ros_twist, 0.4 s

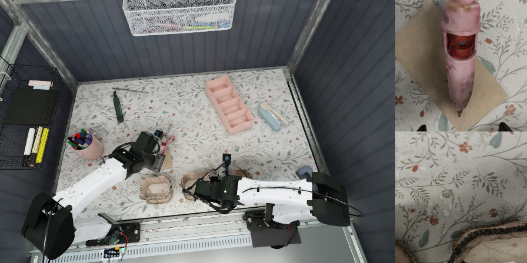R 154 -134 82, 56 -11 -82, -17 -98 2, 7. L 263 127 82, 39 -18 -90, -47 -88 -3, 55. Camera -83 -29 936, 47 -2 -88, -9 -100 -2

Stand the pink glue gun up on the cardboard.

right_twist: {linear: {x: 0.000, y: 0.000, z: 0.000}, angular: {x: 0.00, y: 0.00, z: 0.00}}
right_gripper: {position: 0.000}
left_twist: {linear: {x: 0.000, y: 0.000, z: 0.001}, angular: {x: -0.01, y: -0.01, z: 0.00}}
left_gripper: {position: 0.056}
